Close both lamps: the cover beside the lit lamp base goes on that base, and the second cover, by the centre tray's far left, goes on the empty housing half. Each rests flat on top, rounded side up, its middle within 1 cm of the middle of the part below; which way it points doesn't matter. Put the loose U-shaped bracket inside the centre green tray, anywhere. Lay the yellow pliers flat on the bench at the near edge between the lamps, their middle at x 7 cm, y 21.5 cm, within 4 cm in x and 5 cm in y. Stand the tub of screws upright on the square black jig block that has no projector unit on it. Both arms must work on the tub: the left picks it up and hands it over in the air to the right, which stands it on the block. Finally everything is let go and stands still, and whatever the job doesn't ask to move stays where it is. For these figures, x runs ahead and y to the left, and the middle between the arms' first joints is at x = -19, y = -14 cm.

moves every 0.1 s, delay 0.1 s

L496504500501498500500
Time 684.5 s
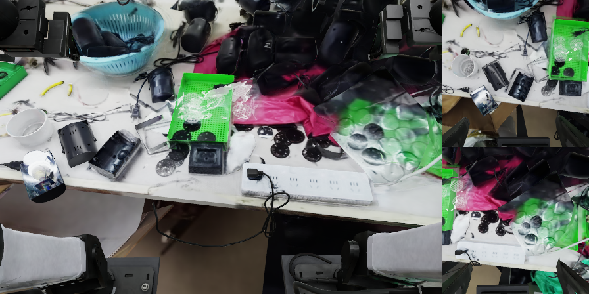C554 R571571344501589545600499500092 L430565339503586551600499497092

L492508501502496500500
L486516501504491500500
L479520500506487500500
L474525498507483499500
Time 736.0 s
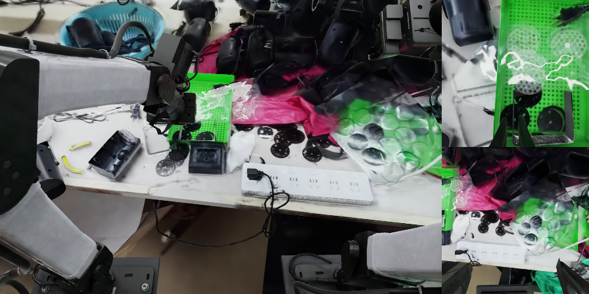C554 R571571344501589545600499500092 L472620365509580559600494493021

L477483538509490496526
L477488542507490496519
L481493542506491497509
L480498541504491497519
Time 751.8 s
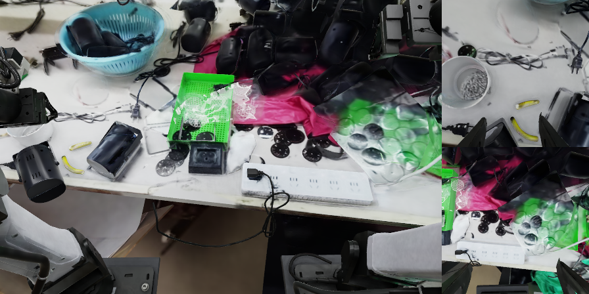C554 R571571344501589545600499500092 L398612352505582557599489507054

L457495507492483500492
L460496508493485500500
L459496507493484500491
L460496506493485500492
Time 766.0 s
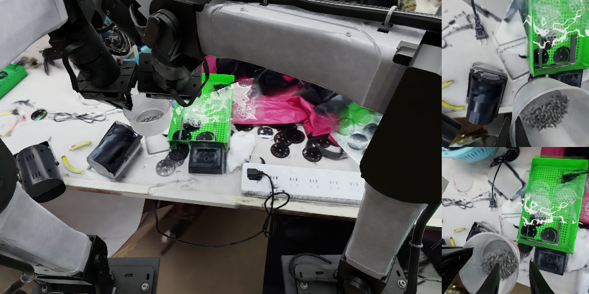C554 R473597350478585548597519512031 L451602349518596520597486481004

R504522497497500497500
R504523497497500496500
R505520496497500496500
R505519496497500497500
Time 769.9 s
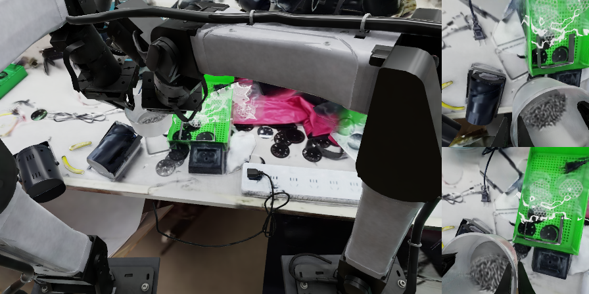C554 R474607349481587544598515513006 L451601349518596520597486478020

R497492504501502503495 L499501500500497500500
R497492504501503503495 L499501499499496499500
R497492503501503503495 L499501499499496499500
R497492503502503503495 L499495499502497499500
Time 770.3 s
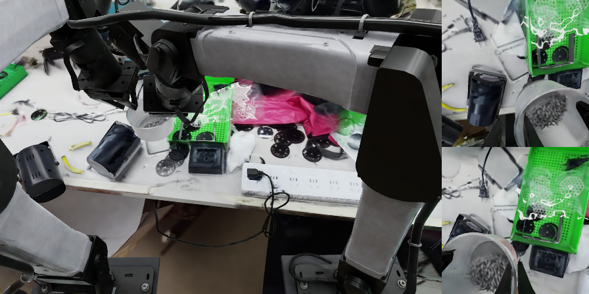C554 R474607348481588544598515514006 L451601349518596520597487478021

R497492504502503503495 L499489499504497499500
R497493504502502502495 L496474499509498499500
R498494504 L492461498514498500500
R499496502 L493466499513498500500
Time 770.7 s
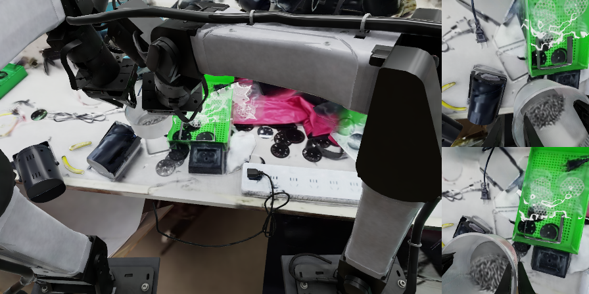C554 R473606349479587545598517513006 L450597349518595526597487480021

R502503502 L484466497510499501500
R504507503 L475468494507499503500
R505511502500501500495 L471467493507500504500
R519518495500501499495 L470465491508502505500
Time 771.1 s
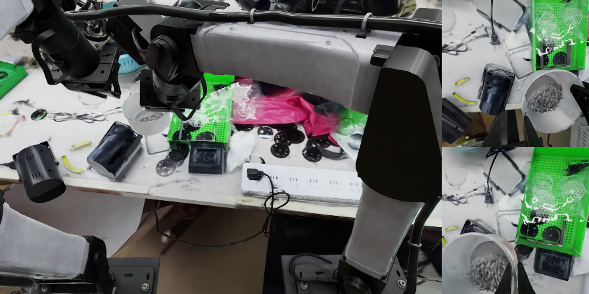C554 R472605350477585547597519512006 L444589346515594532598490483021

R533523490501501499495 L468465490507502506500
R531519491 L478474494506503505500
R534517491501500498495 L485480497505504504500
R537519490502500498495 L489484496504503503500
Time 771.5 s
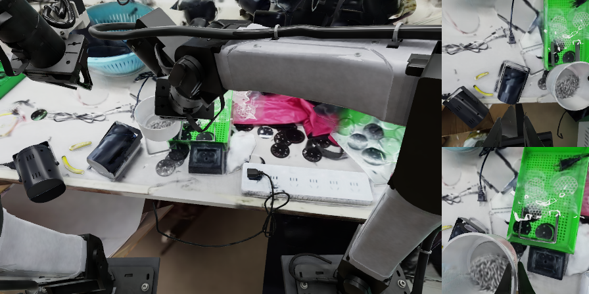C554 R479607348475583550597522511006 L436583344511593535598495482021

R540523488501499496495 L490484497504502503500
R541523488502499497495 L494486498504502502500
R541524488502498497495 L497488499504502502500
R538524488501498496495 L498489499503501501500
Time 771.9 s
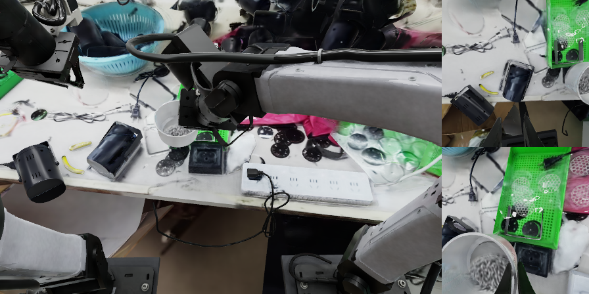C554 R491611345474580554597524510006 L433581343510593536598496481021

R530529490498498494495 L499490499503501501500
R522533491496497493495 L499490499503501501500
R519536491495497492495 L499490499503501501500
R513533492494497492495 L499491499
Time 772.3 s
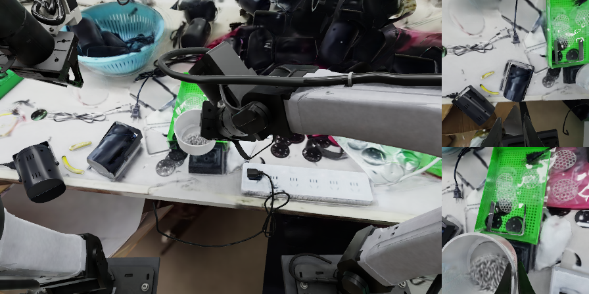C554 R498616344477581555597521510006 L433580343510593536598497480021

R508529493494497493495 L499494499
R506529494494497493495 L500498500
R507532494493497492495
R507533494493497492495
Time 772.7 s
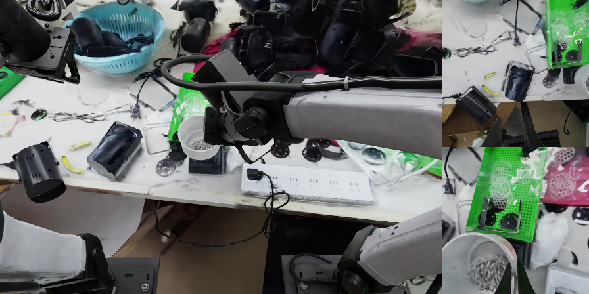C554 R499618343478582553598519510006 L433579343510592538598498480021

R507533494493497492495
R507532494493498492495
R507533494492498492495
R507529494493498493495
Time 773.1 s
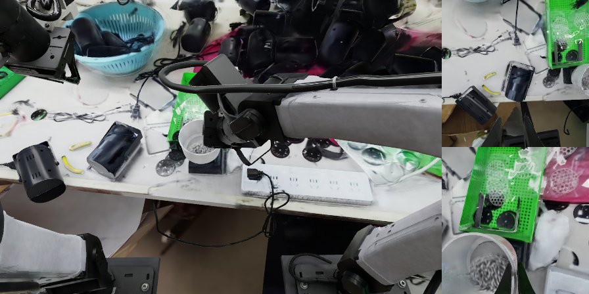C554 R499622343481584551598517510006 L433579343510592538598498480021

R507525494494498494495
R507521494495498495495
R507521494495498495495
R507521494495498495495
R507521494495498495495
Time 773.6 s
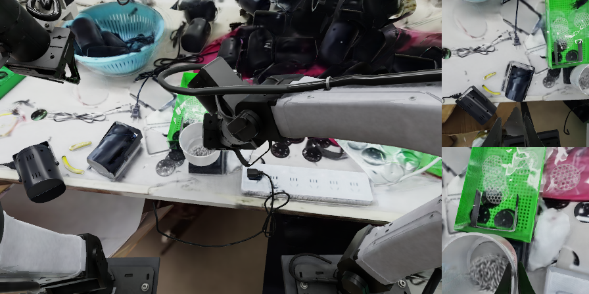C554 R499623343482584551598516509006 L433579343510592538598498480021

R506520494495498496495
R504514495497498497495
R501506498
hold
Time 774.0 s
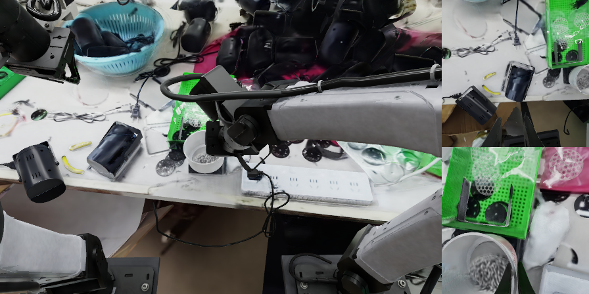C554 R501627342484587547599512511006 L433579343510592538598498480021

hold
hold
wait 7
R500501499499500500521
R500501499499500500521
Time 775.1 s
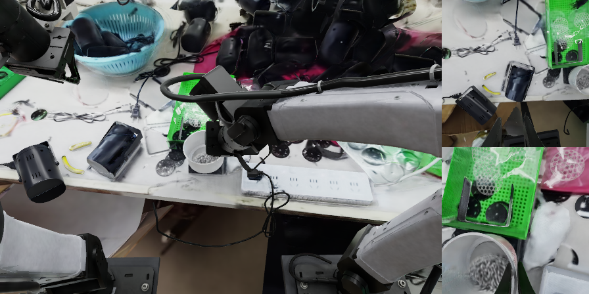C554 R501628342484587547599512511011 L433579343510592538598498480021

R500500499500500500515
hold
hold
R500498501
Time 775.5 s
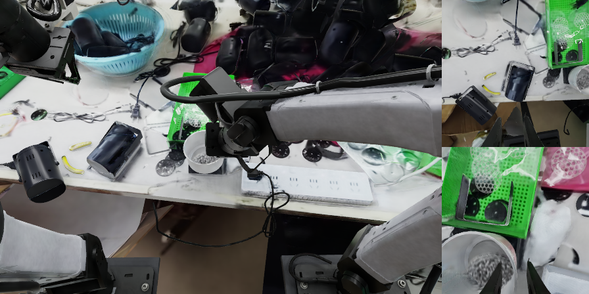C554 R501628341484587546599512511025 L433579343510592538598498480021

R500493501502500502500
R500487501503500503500
R500474501506500506500
R500461502508500509500
R508451500508500509500
R517449498507500507500
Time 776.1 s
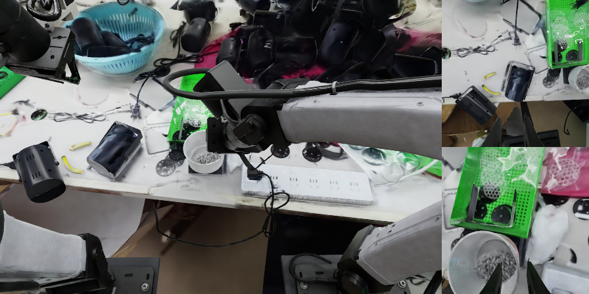C554 R503619341479584551598517511025 L433579343510592538598498480021

R520451498505500505500
R518453499505499505500
R511459501505499505500
R506464502505498505500
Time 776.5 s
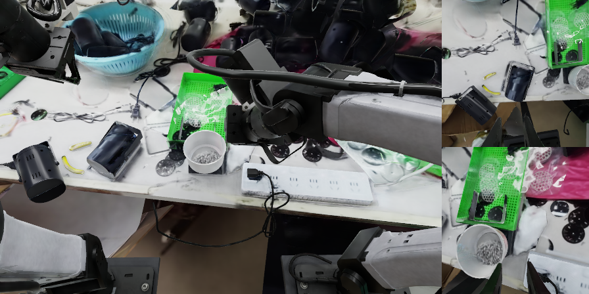C554 R510611339479583552598518510025 L433579343510592538598498480021

R501472503504498504500
R498478503503499503500
R496481504503499503500
R496482504504499504500
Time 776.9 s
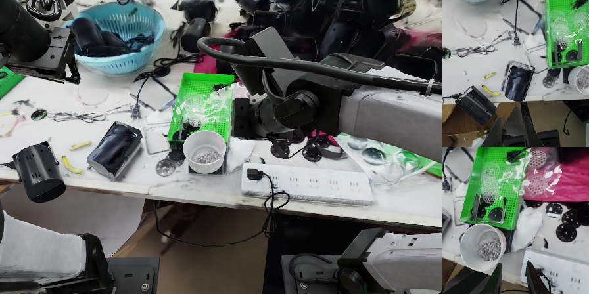C554 R511608339479583552598519511025 L433579343510592538598498480021

R496483504504499504500
R496483504503499503500
R497484504503500503500
R499489502502500502500
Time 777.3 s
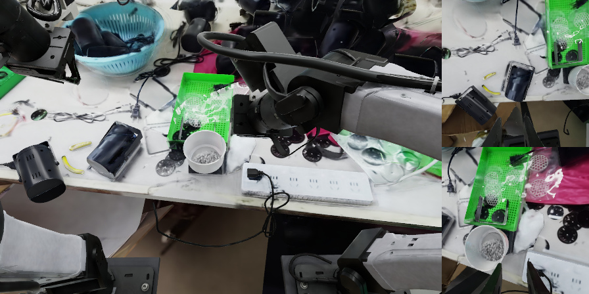C554 R510604340476581554597521512025 L433579343510592538598498480021

R501497500
hold
hold
hold
